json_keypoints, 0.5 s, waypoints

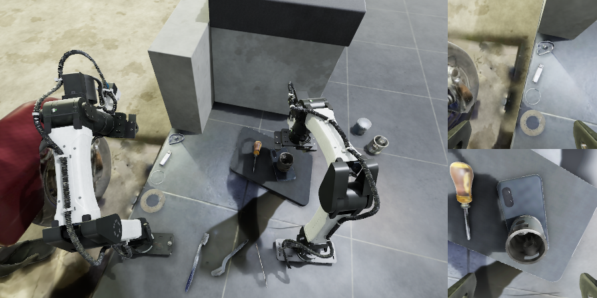R 324 -229 158, 7 2 -100, 1 -100 -1, 94. L 272 327 327, 50 1 -86, 0 -100 0, 94. Camera -144 -11 906, 52 3 -85, 5 -100 -1
{"right": {"points": [316.2, -230.7, 278.0, 323.8, -171.9, 159.1, 324.7, -285.9, 157.5]}, "left": {"points": [211.8, 326.4, 430.9, 272.6, 270.2, 327.0, 272.1, 384.2, 327.6]}}

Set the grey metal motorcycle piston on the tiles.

{"right": {"points": [325.2, -227.6, 202.1, 324.7, -170.6, 82.2, 324.9, -284.6, 82.1]}}
